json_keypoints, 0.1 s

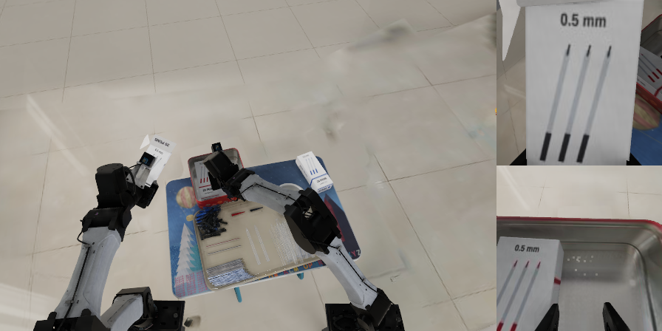R 461 122 50, 67 24 -70, 33 -94 0, 40. L 336 328 207, 81 -2 -59, -30 -87 -39, 62. Camera -124 13 966, 56 1 -83, 2 -100 0
{"right": {"points": [380.7, 93.5, 134.2, 451.1, 150.5, 49.8, 471.1, 93.5, 49.6]}, "left": {"points": [238.9, 330.6, 276.9, 323.8, 292.9, 190.7, 348.3, 364.1, 222.4]}}

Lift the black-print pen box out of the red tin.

{"right": {"points": [376.7, 99.8, 116.1, 443.8, 158.4, 29.0, 465.9, 95.3, 29.3]}, "left": {"points": [242.2, 341.1, 265.0, 343.6, 310.6, 205.0, 358.1, 341.3, 227.7]}}
